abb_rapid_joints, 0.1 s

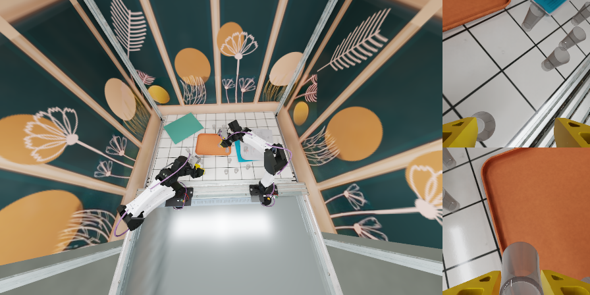R joints 33 99 76 -35 -30 -27, 323 -17 152, 14 67 -73, 93 -34 -13, 25. L joints -41 31 30 -41 16 -13, 128 131 148, 35 -68 -65, -66 -67 35, 51. Camera -167 -11 946, 49 0 -87, -3 -100 -2
T_ROB_R: MoveAbsJ [33.1,98.8,76.4,-35.3,-30.4,-27.5], vmax, fine, tool0;
T_ROB_R: g_MoveTo 24.8;
T_ROB_L: MoveAbsJ [-40.8,30.9,29.9,-41.2,16.4,-13.0], vmax, fine, tool0;
T_ROB_L: g_MoveTo 51.2;

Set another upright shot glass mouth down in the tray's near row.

T_ROB_R: MoveAbsJ [34.9,101.8,80.6,-41.9,-22.5,-32.6], vmax, fine, tool0;
T_ROB_R: g_MoveTo 10.7;
T_ROB_L: MoveAbsJ [-48.9,32.5,30.8,-45.5,2.3,-17.0], vmax, fine, tool0;
T_ROB_L: g_MoveTo 52.2;
